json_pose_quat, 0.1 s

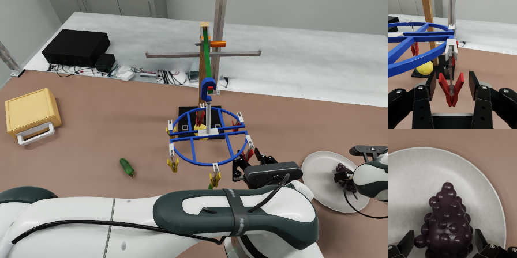R 543 -573 26, 21 3 -98, 11 -99 0, 88. L 469 -131 274, 91 24 -34, 26 -97 0, 51. Camera 147 -15 839, 56 9 -82, 15 -99 0
{"right": {"position": [0.543, -0.573, 0.026], "rotation": [0.008, -0.993, -0.053, -0.105], "gripper": 0.088}, "left": {"position": [0.469, -0.131, 0.274], "rotation": [0.073, -0.811, -0.106, -0.571], "gripper": 0.051}}

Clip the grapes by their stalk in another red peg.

{"right": {"rotation": [0.007, -0.993, -0.053, -0.104], "gripper": 0.048}, "left": {"rotation": [0.074, -0.811, -0.107, -0.570], "gripper": 0.011}}
